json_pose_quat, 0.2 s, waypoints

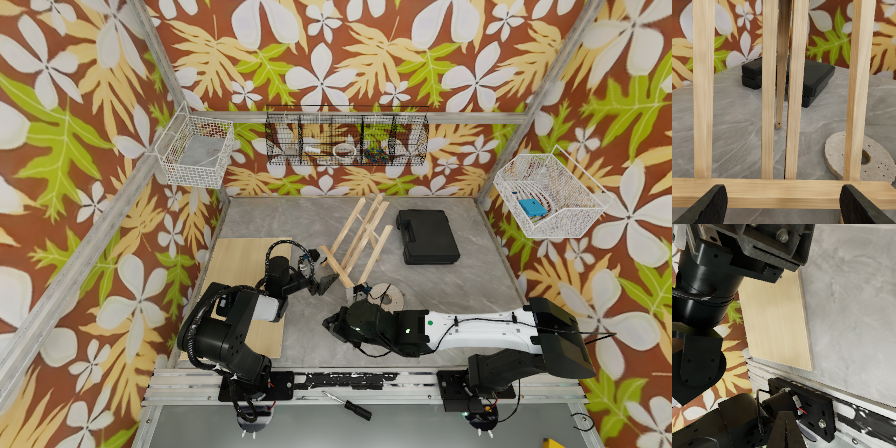R 120 109 161, 33 74 -59, -14 -58 -80, 0. L 306 103 131, 51 -84 -19, -85 -52 4, 72. Camera -135 91 880, 64 -1 -77, -1 -100 1
{"right": {"position": [0.120, 0.109, 0.161], "rotation": [0.438, -0.880, 0.138, -0.120], "gripper": 0.000}, "left": {"position": [0.306, 0.103, 0.131], "rotation": [0.324, 0.681, -0.366, 0.546], "gripper": 0.072}}

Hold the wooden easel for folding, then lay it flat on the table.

{"right": {"position": [0.117, 0.088, 0.131], "rotation": [0.377, -0.907, 0.146, -0.121]}, "left": {"position": [0.320, 0.094, 0.143], "rotation": [0.319, 0.662, -0.359, 0.576], "gripper": 0.078}}
